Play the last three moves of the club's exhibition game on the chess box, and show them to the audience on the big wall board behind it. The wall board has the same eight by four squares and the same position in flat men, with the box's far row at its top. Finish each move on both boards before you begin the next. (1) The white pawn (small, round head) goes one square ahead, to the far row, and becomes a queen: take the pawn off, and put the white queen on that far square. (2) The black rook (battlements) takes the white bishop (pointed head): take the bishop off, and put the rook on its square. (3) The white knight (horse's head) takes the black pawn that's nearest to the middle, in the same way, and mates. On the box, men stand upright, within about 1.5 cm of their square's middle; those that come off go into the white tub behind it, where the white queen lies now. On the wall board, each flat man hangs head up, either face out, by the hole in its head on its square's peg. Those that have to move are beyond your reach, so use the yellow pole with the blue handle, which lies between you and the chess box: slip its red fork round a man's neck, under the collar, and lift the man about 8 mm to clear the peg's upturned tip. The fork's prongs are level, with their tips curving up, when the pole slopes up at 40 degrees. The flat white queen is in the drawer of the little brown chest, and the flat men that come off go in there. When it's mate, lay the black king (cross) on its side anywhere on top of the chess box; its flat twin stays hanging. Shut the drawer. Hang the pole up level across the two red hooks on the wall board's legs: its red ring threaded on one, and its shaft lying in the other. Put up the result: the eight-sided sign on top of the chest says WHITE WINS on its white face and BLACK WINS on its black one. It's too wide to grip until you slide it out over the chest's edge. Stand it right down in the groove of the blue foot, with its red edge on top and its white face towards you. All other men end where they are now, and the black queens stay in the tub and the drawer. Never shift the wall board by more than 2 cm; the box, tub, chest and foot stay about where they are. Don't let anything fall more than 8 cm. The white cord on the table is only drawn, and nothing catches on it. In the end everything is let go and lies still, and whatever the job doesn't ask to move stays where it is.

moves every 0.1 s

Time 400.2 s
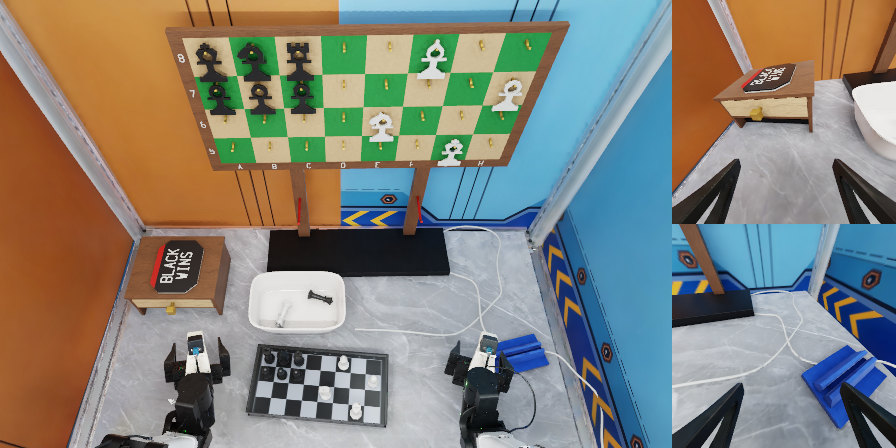C556 R583764341531539587595494469094 L417760344473527592595521522095

L494501503496502499488
L489502507493503498488
L480500514489506496491
L477497521486509494500
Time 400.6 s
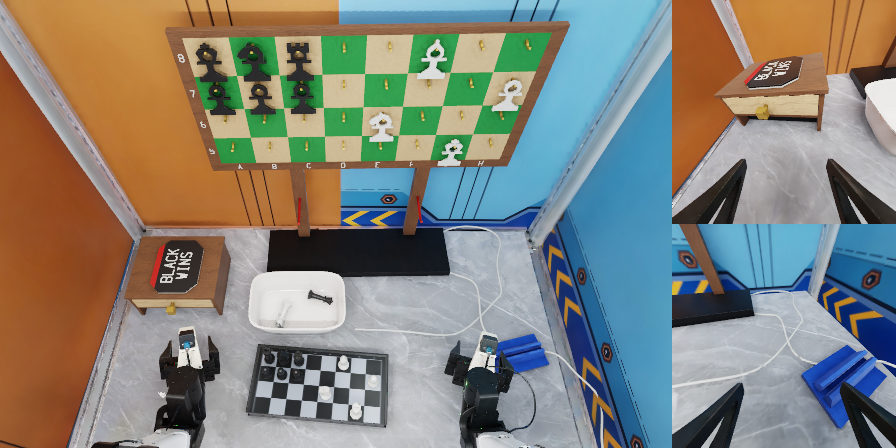C556 R583764341531539587595494469094 L411760347473533590596520521082

L476501524483512491483
L478508523480515488484
L482514520479516485477
L485517517480516483485
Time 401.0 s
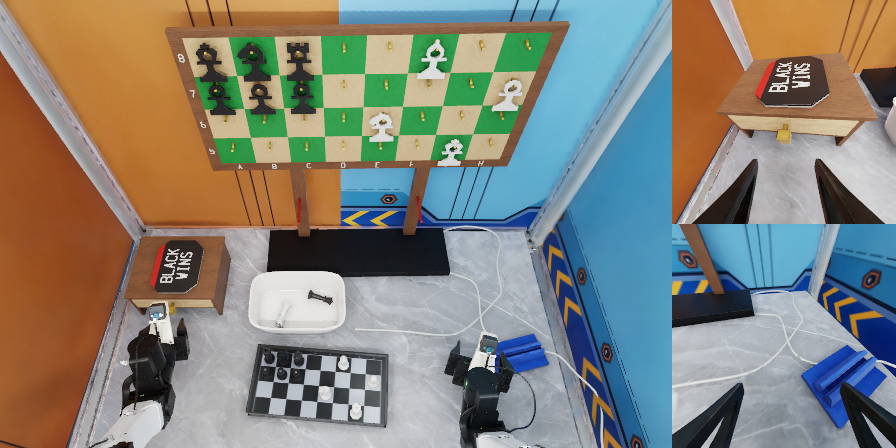C556 R583764341531539587595494469094 L398757356483547587598512513055

L496519509483514486492
L503521508487512489500
L507519509491509491500
L505516513494507493500
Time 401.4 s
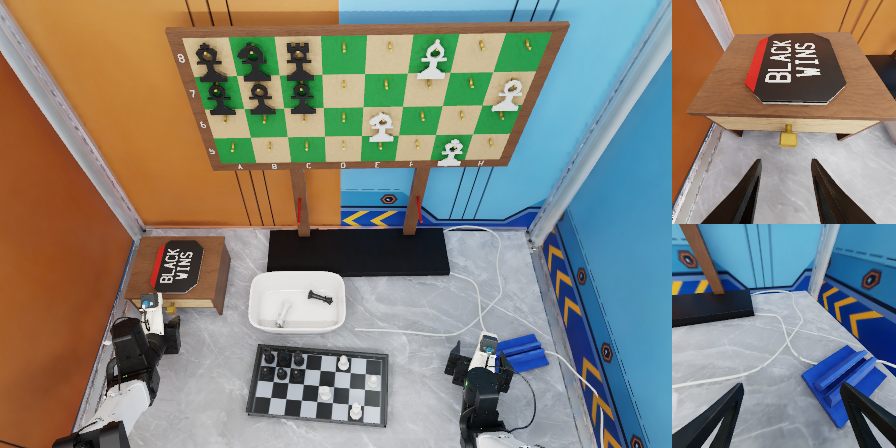C556 R583764341531539587595494469094 L397763360496558581600503504051

L502509513496505495500
L500503513499503497500
L499501512
L499501511501501500500
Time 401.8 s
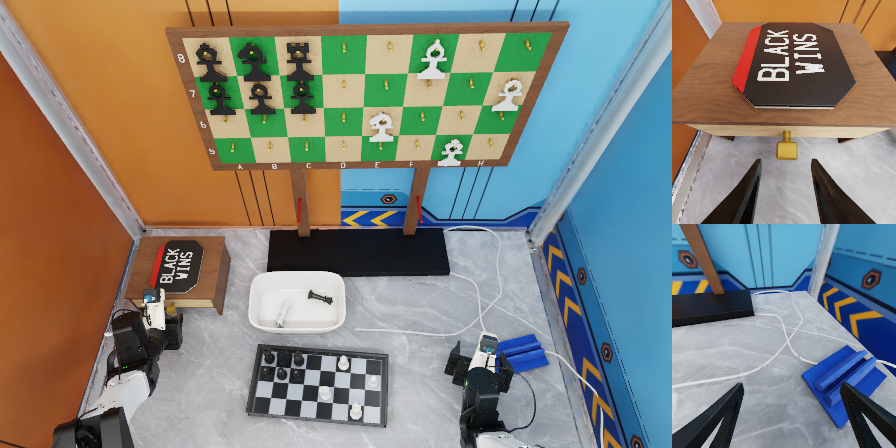C556 R583764341531539587595494469094 L397765362499561579600500502051

L500501512
L499499514
L498497515504500501500
L498495512504501501500
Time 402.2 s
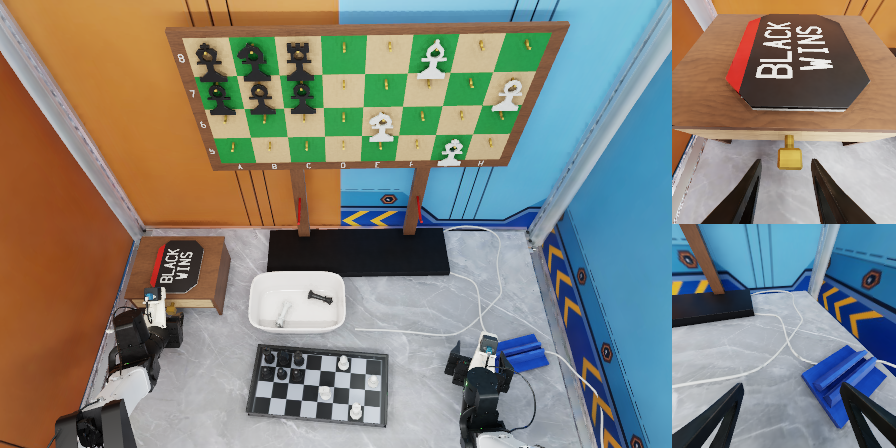C556 R583764341531539587595494469094 L396767364499561579600500502051

L499494509504501500500
L500493508504501500500
L500493508503501500500
L501493507503501500500
